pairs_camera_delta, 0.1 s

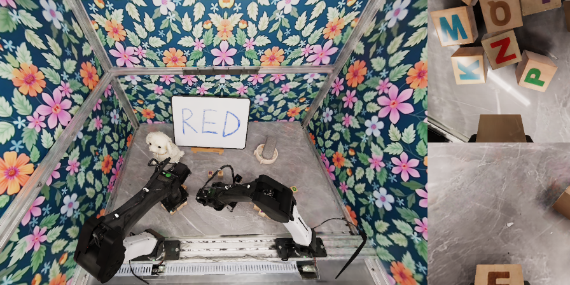R 107 249 885, 47 -3 88, 78 49 -40, 29. L -160 280 776, 0 63 77, 73 -53 43, 29. Camera 875, 0 -62 -79

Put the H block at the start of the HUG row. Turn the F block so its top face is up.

R: position x=+5 y=-4 z=+0 rotation rx=+1.7 ry=+1.2 rz=-1.1 grip=-29 | L: position x=+0 y=+0 z=+0 grip=-29
